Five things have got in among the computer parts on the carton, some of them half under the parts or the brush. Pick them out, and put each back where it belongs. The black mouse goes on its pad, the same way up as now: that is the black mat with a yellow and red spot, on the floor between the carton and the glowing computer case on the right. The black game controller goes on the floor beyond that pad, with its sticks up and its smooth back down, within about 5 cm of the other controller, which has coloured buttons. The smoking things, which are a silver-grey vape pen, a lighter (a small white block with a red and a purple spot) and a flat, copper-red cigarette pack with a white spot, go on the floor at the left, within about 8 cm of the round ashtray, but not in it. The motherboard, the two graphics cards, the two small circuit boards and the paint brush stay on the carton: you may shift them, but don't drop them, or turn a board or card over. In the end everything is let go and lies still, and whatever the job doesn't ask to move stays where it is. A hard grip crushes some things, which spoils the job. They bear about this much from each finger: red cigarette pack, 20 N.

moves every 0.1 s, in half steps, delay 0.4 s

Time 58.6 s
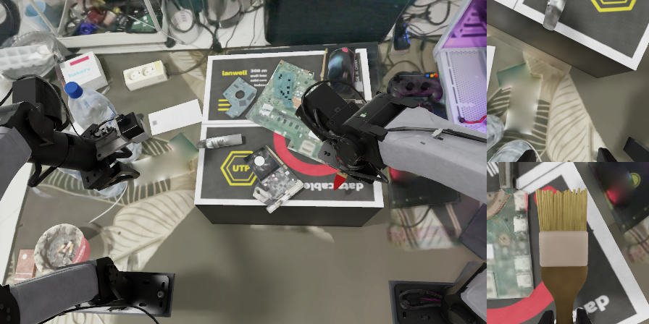C568 R536660314516594529585501448018 L432653312543589514540495408048

R507528489 L556486560503524513500
R501510496 L560490560505524513500
R496500501 L537496547506514511500
L533506544506506510500
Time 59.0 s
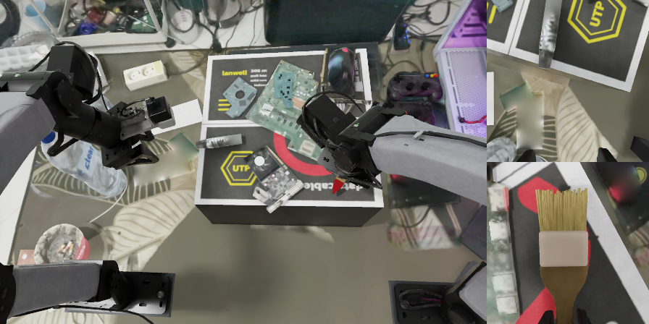C568 R537670314518595527585499447018 L443649318541591506524496403048

L530512541504498509500
L534514549507498508500
L526510547509496506500
L518512549511494505500
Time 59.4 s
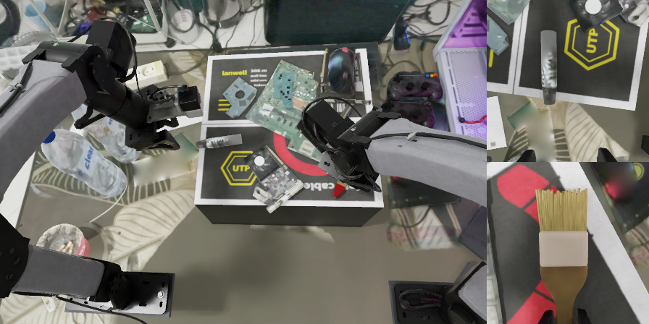C568 R538672313519595526585497447018 L453648323539592500511496401048

L515514552516494503500
L517518553516496503500
L517520551516496503500
L514522548514496503500
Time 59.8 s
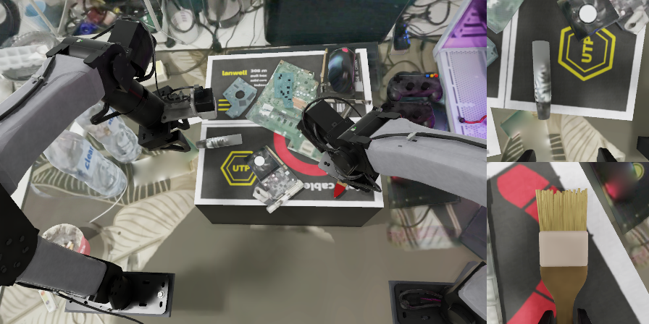C568 R538672313519595526585497447018 L458650323538593495509491401048

L512522546514496503500
L511524543513496505500
L512526539511496505500
L508524537511496505500
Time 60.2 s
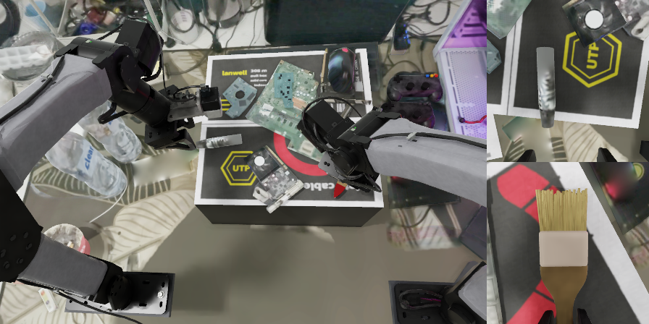C568 R538672313519595526585497447018 L460652324538593497510492401048

L502522535509496504500
L500518535509496504500
L501516533509496504500
L501514533509496504500
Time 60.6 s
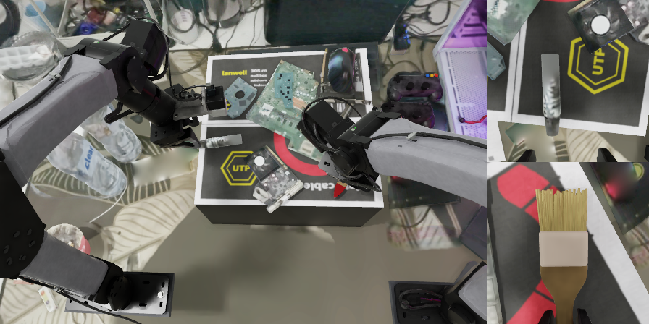C568 R538672313519595526585497447018 L462653326538593498510494401048

L499514533511496505500
L499512531510496502500
L501506523508498502500
L501502515
